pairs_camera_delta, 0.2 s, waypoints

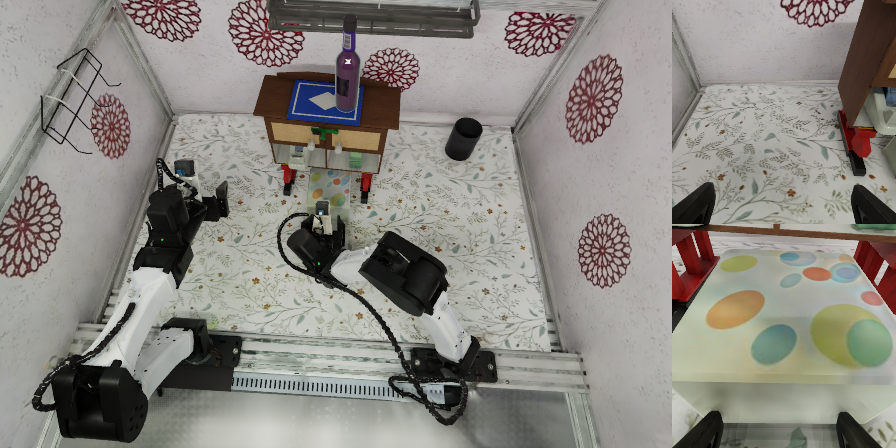R -30 -13 1026, 7 -65 76, 100 6 -4, 70. L -302 -91 856, 6 -67 74, 100 7 -2, 84. Camera 935, 1 -46 -89

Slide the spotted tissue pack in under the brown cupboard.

R: position x=-2 y=-37 z=+15 rotation rx=+3.0 ry=-0.4 rz=-0.9 grip=+1 | L: position x=+0 y=+0 z=+0 grip=+1
